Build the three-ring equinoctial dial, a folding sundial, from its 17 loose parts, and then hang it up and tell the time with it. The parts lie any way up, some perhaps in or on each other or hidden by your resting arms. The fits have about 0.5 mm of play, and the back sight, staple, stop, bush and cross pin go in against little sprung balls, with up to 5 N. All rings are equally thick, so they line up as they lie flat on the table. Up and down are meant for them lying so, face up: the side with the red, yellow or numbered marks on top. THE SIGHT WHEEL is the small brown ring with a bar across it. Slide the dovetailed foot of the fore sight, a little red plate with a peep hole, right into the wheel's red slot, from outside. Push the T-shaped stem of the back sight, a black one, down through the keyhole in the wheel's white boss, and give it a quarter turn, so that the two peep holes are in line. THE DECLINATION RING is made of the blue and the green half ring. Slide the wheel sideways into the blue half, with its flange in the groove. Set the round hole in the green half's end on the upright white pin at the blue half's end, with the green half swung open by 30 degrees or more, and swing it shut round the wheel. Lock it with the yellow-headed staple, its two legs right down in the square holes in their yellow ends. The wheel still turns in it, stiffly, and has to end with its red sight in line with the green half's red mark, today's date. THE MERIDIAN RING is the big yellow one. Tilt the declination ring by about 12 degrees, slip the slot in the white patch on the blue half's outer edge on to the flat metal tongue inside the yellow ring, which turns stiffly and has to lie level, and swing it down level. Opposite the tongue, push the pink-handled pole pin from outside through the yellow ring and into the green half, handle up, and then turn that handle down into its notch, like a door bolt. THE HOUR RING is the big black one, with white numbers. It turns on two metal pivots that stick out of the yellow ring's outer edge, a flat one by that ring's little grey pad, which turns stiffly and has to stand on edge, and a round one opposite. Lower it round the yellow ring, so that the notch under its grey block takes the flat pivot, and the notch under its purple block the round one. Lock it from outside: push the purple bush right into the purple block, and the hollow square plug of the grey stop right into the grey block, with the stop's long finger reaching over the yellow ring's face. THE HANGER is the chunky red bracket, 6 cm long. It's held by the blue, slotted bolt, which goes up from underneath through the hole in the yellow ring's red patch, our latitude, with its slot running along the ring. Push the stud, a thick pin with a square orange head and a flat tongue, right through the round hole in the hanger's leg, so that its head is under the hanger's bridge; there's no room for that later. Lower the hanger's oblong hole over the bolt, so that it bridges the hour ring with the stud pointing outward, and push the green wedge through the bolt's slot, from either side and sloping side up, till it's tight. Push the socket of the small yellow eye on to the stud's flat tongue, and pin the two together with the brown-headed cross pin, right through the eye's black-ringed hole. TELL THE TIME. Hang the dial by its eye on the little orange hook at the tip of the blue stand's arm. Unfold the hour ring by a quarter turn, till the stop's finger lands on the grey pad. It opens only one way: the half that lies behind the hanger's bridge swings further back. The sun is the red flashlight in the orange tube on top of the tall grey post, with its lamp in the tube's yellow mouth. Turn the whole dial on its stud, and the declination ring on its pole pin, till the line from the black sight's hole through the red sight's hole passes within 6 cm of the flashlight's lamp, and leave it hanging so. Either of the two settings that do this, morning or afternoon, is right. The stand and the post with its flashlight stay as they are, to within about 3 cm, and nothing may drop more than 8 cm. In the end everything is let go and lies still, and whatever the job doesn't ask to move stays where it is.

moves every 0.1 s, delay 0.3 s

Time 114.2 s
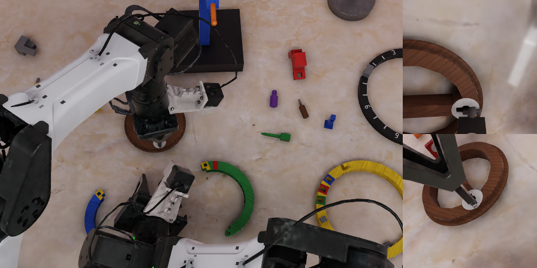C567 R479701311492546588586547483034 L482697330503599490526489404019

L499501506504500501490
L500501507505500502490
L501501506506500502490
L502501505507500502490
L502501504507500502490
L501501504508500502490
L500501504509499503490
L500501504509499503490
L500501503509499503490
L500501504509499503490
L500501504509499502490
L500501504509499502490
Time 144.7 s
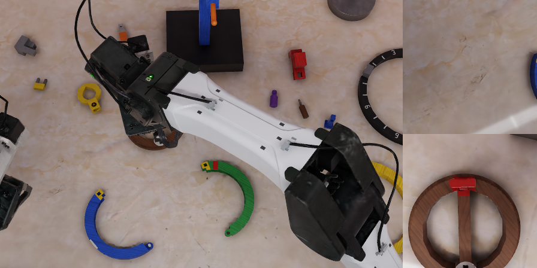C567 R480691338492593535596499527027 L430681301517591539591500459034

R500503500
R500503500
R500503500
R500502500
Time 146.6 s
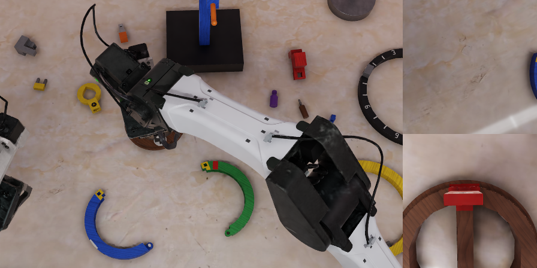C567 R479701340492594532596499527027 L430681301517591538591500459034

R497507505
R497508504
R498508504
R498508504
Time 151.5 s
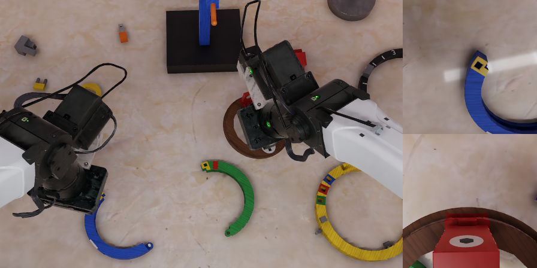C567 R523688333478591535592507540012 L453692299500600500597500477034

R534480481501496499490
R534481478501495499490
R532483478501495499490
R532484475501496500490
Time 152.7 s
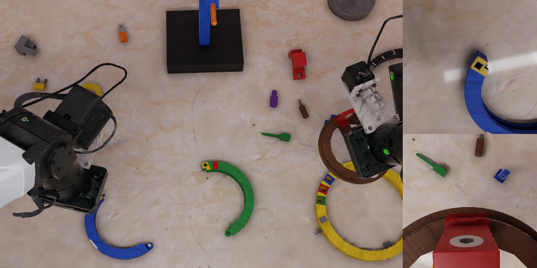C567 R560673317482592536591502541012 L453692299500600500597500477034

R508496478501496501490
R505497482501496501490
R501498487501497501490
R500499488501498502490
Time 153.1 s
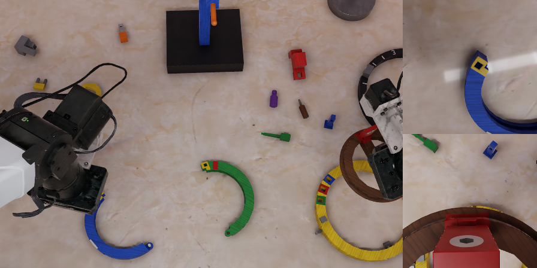C567 R566672310483592536591500542012 L453692299500600500597500477034

R500498489502498502490
R502497489502499502490
R502497489502499502490
R501497489502498502490
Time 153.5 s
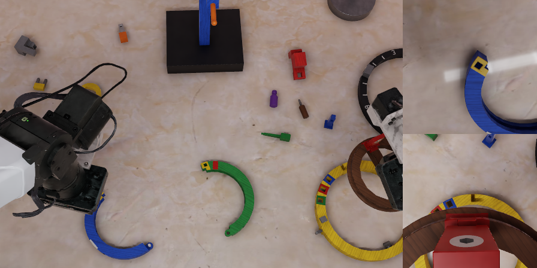C567 R568671306483592536590500543012 L453692299500600500597500477034

R500499490502498502490
R497499493502498502490
R496499495502498502490
R495499496
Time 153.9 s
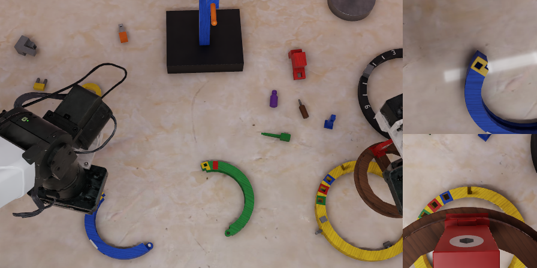C567 R570671304484592537591499542012 L453692299500600500597500477034

R495498497
R496498497
R496498498
R497499498
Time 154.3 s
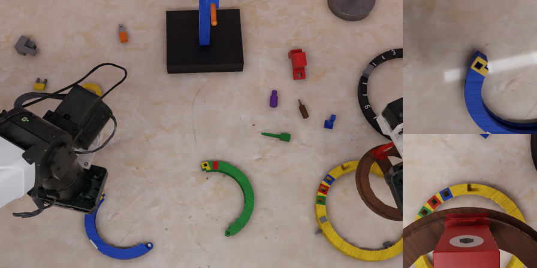C567 R571671303484592537591499542012 L453692299500600500597500477034

hold
hold
hold
hold
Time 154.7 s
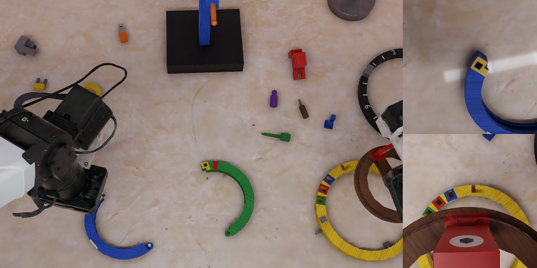C567 R570670302482591538590500543012 L453692299500600500597500477034

L502508501
L503517503502500499500
L502525502
L500531498500500500500
L499530497
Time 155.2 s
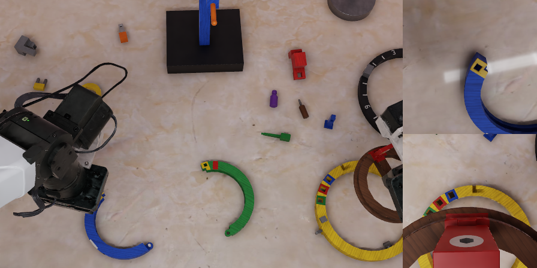C567 R570670302482591538590500543012 L453692300500600501597500477034

L499528498
L500519499
L500515498
L499514498500500500500
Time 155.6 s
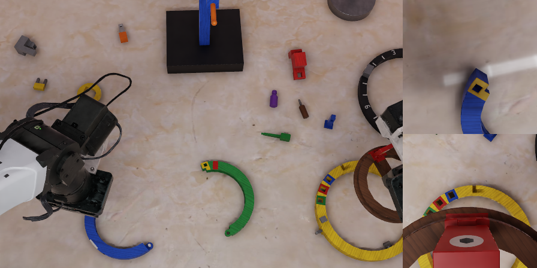C567 R570670302482591538590500543012 L453700300500600500597500477034

L498515495
L497516494
L497512495
L498511495
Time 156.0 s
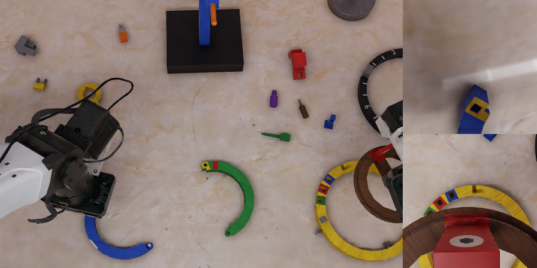C567 R570670302482591538590500543012 L454704301501600502597500477034

L497512495
L497511493
L496512492497500502500
L496512492497500502500
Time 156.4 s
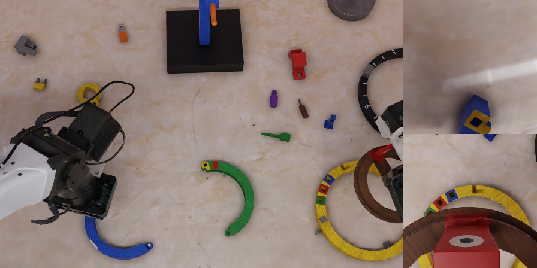C567 R570670302482591538590500543012 L454706301501600502597500477034

L496511492497500502500
L496508492
L496506493
L496505493
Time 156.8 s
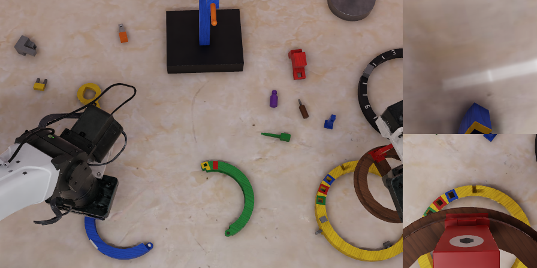C567 R570670302482591538590500543012 L454709301501600501597500477034

L496505492
L495505492
L496505493
L497503496
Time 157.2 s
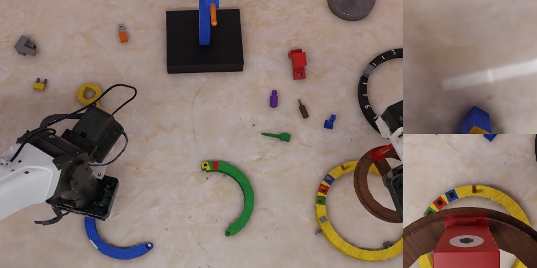C567 R570670302482591538590500543012 L454709301500600501597500476034

L499501499
hold
hold
L500500500500500500473
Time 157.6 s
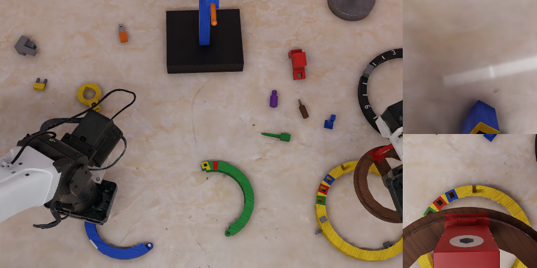C567 R570670302482591538590500543012 L453710299499600500597500476034

L500500500500500500473
L500500500500500500487
L500500499500500500491
L500500500500500500491
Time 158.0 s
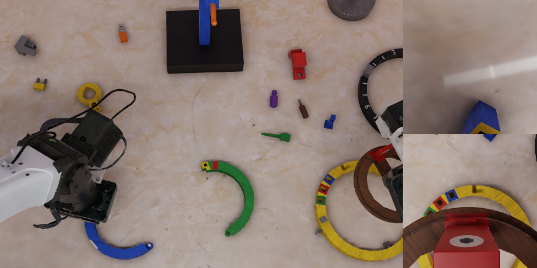C567 R570670302482591538590500543012 L453710299499600500597501476019

L500500500500500500491
L499495498
L498489496499499500490
L499479498499498500490
L502468502501496499490
L512469514502491498490
L520475522502486498490
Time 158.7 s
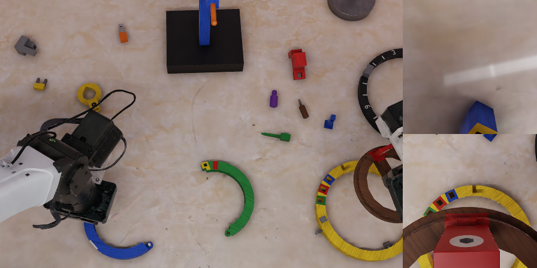C567 R570670302482591538590500543012 L453710299498600498597501477017

L526485526501483499490
L527493526499481500490
L522495522499483499490
L519498520500485499490
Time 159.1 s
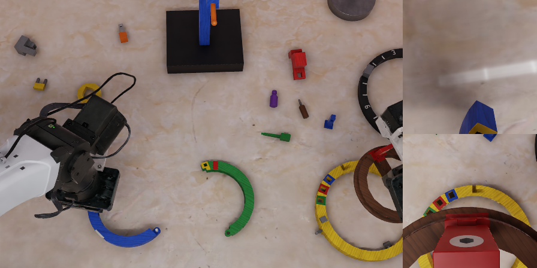C567 R570670302482591538590500543012 L457703303500600500599500485017

L516500518501487499490
L515502514500490499490
L510505510501494499490
L506506508501496498490
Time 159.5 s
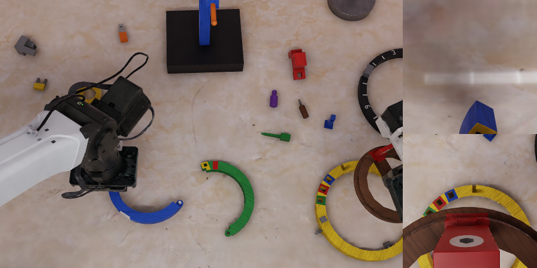C567 R570670302482591538590500543012 L464703310499600500600501500017

L504506506502498498490
L503506504
L502507502
L501508501
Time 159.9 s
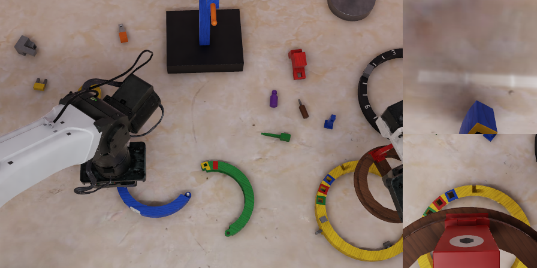C567 R570670302482591538590500543012 L466706312499600499600501506017

L501507501
L501508500
L501508500499500500490
L501506500
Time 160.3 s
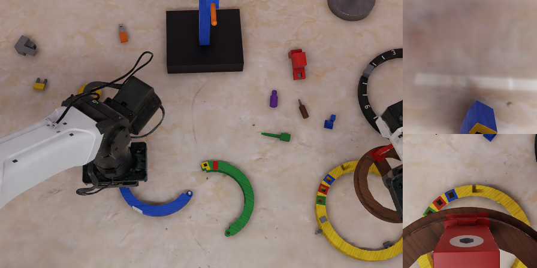C567 R570670302482591538590500543012 L466708312500600500600500507017

L501504500
hold
hold
hold
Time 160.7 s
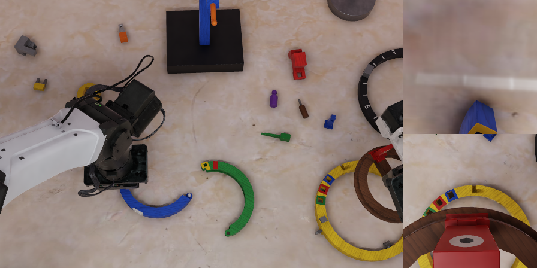C567 R570670302482591538590500543012 L466710312499600499600501507017

L501500501500500499515
L501500501500500499515
L501500500500500499511
hold
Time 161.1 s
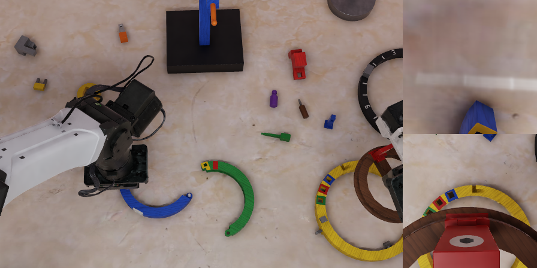C567 R570670302482591538590500543012 L466710312499600499600501507018

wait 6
R491503505500501500490 L499493499499500501500
R482506509501503500490 L497487497
R470511512501502500490 L498480498
R465514515500502500490 L501473501
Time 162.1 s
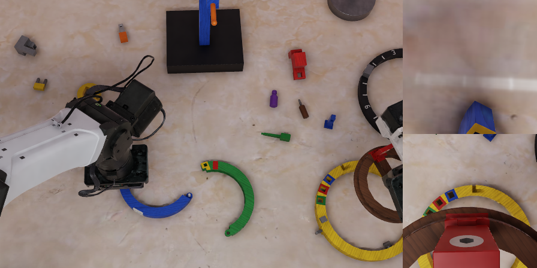C567 R570670302482591538590500543012 L466711312500600500600500507030

R465514516501503500490 L503468505502501498500
R464513518502504501490 L504464505503502495500
R463512518502504501490 L503463501503503493500
R461512518502504501490 L502463499504504492500
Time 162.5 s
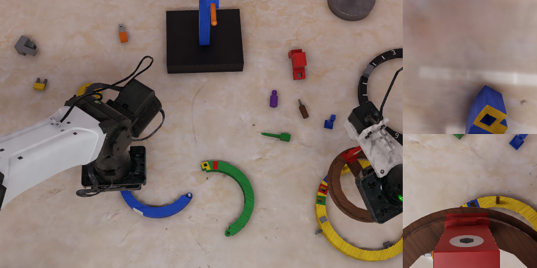C567 R559674303481592535588500548012 L466708311498600497600503507030

R460512518502503501490 L501463499505506489500
R459511519503503501490 L500464498506507486500
R458509520504503502490 L500467496506508484500
R456507521504502502490 L499474492506509484500
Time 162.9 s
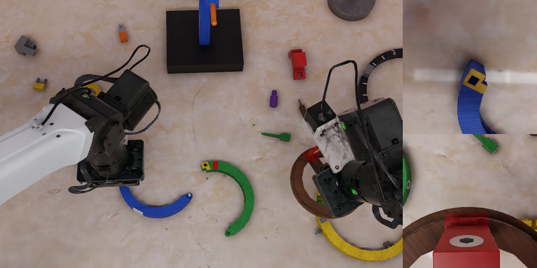C567 R547680306481593532586501551012 L467700311504600499600496504030

R454504522505502503490 L500480491506510484500
R454504522505501503490 L501482492506511484500
R454506521504501503490 L503484494508511483500
R454507520503501502490 L504485496509511481500
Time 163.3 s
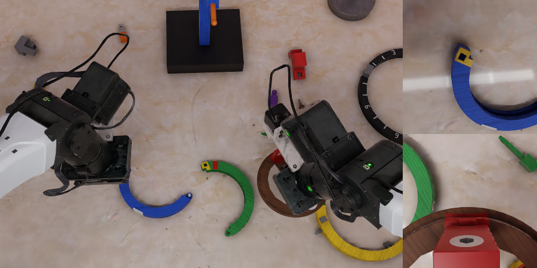C567 R534686308482594529585500553012 L466691309518598503598482499030

R454507519503501502490 L505487496509511481500
R454508517503500502490 L505489498510511481500
R454509516503500502490 L506491498511512481500
R455510516502500501490 L506492498512512481500
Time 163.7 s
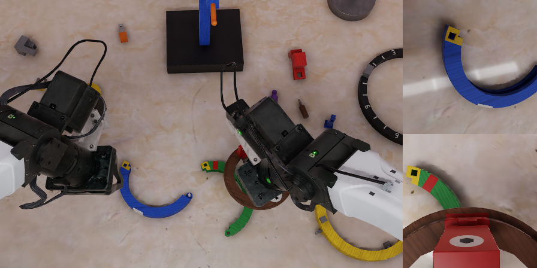C567 R523690311482594528584500554012 L464689305531595504595470492030

R454511516 L506494499512512481500
R454512516502500501490 L506496500513512480500
R456512514502499501490 L506498501514511481500
R456512514 L505504499513511481500
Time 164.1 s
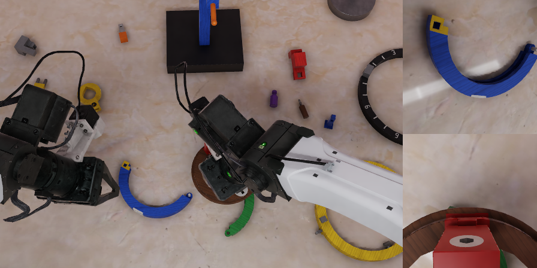C567 R508695315481595527582500557012 L463690302547588505587454483030

R458511514502499501490 L505506500513511481500
R462510513 L504507501512510483500
R475507509 L505501504511508487500
R483511507 L505500504510507489500
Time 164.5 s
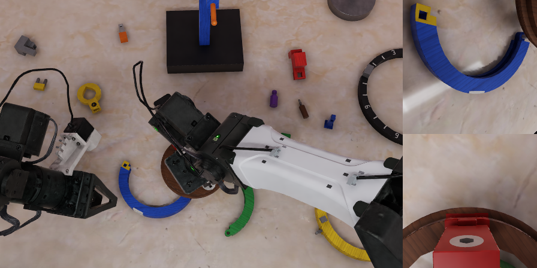C567 R494700319480595526581501559012 L462694299561579505578442475030

R488514505 L505499504509505490500
R487517506 L503503502507504491500
R489513505 L503500503506504493500
R490510504 L503496506506503494500
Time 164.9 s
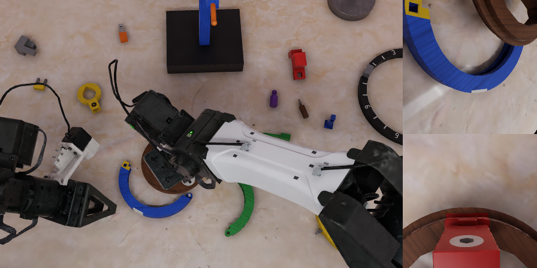C567 R487702321479594526580501560012 L462698297569572505570436469030

R491508503502500501490 L503493507506503495500
R492511501 L503493506505502496500
R494513500 L503493505505502496500
R494512498 L503493505504501496500
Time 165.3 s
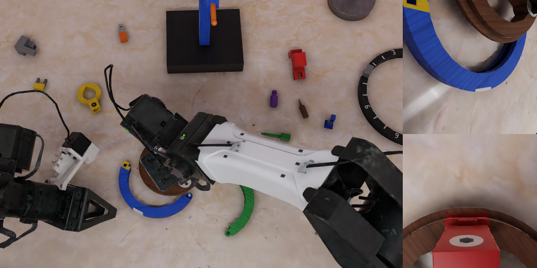C567 R486705321480594526580501560012 L462700296572570504567433467030

R494512495 L502494505504501497500
R496512495 L501496503503501498500
R498512496 L501497502
R500511499 L501498502
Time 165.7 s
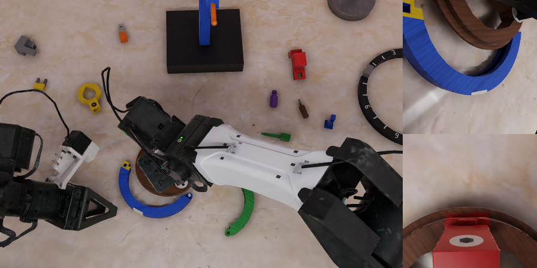C567 R484706321479594526580501561012 L462699297573568505565433465030

R501511501 L500498501
R501511501
R500511501
R501509500
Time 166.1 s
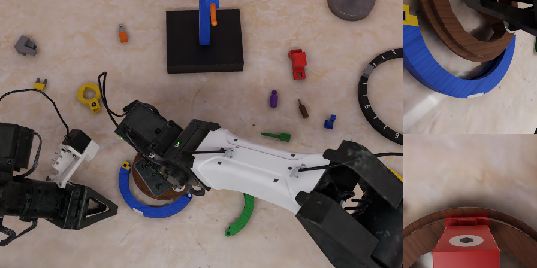C567 R483707319478594526579502561012 L463699297574567506564432463030

R500505500
hold
hold
hold
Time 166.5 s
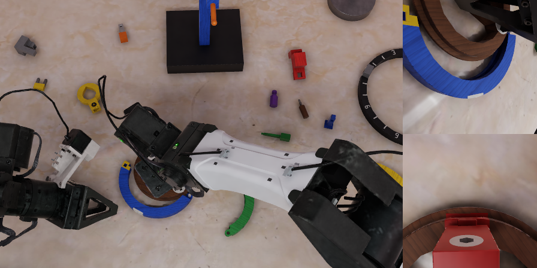C567 R483709319480594527580500560012 L463699298574567506563432463030

hold
hold
R500500500499499500490
R499500501499498500490
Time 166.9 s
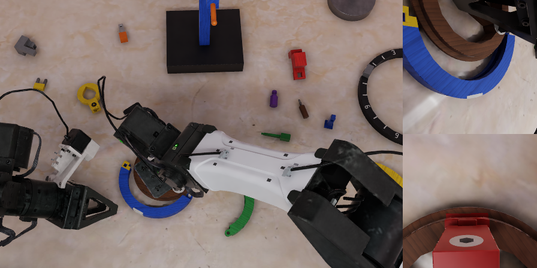C567 R483709320480594527580500560012 L463699298574567506563432463030

R499501502
R499501502499497500490
R498501501499497500514
R497501500499497500507
R498501500499497500505
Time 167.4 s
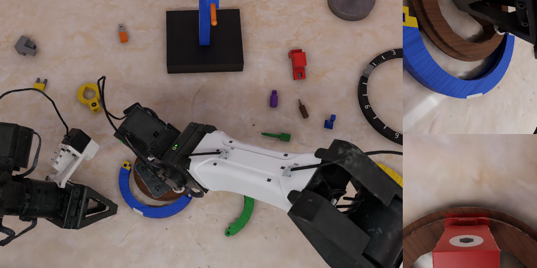C567 R483709320480594527580500560012 L463698298574567506563432463030

R497499500
R498499501
R498499501
hold
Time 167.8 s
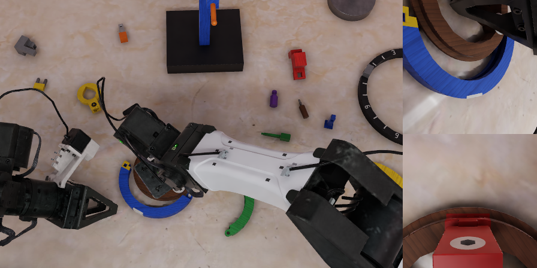C567 R483710320480594527579499561019 L463698298574567506563432463030

R499499497
R498499494
R497499492
R497499491
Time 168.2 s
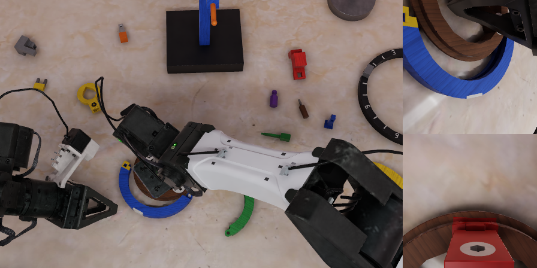C567 R482710320479594526578500563019 L463698298574567506563432463030

R496499489
R495499487
R496499487
R496499488
R497499488
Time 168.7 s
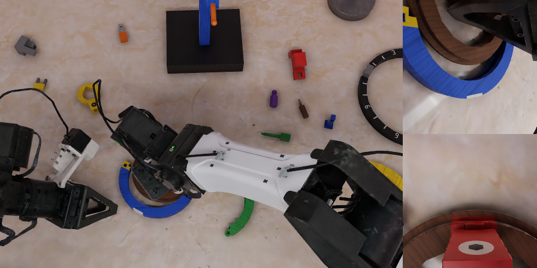C567 R481710318479594526577500563019 L463698298574567506563432463030

R498499489
R499499491
R500499493
R501499495
